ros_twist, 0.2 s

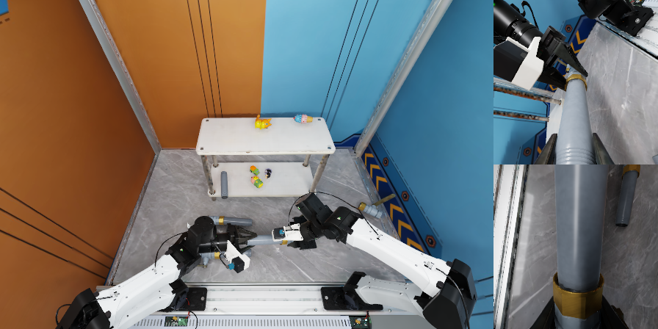R 164 -90 147, 11 47 -88, 97 13 19, 41. L 147 40 181, 16 -95 -25, -49 14 -86, 33. Camera -124 53 893, 65 1 -76, 0 -100 -1

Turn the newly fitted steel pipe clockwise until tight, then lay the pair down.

right_twist: {linear: {x: 0.004, y: -0.021, z: -0.013}, angular: {x: -0.08, y: -0.01, z: -0.01}}
right_gripper: {position: 0.000}
left_twist: {linear: {x: 0.007, y: 0.004, z: 0.000}, angular: {x: 0.28, y: -1.81, z: -0.47}}
left_gripper: {position: 0.028}
